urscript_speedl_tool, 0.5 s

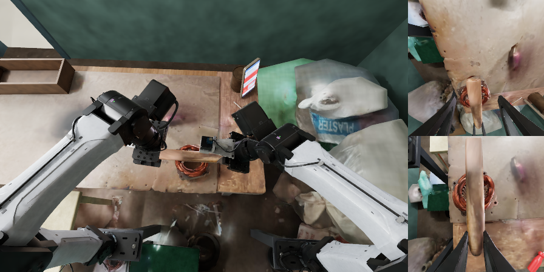R 51 586 154, -51 86 4, 11 2 99, 25. L -132 552 173, 3 100 6, 15 -7 99, 73. Camera 702, 0 93 36, 100 0 0

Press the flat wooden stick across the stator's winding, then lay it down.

speedl(in_tool([-0.001, 0.000, 0.001, 0.00, 0.00, 0.00]), a=5) # right
rq_move(255) # right
speedl(in_tool([-0.001, 0.001, 0.000, 0.00, 0.00, 0.00]), a=5) # left
rq_move(56) # left
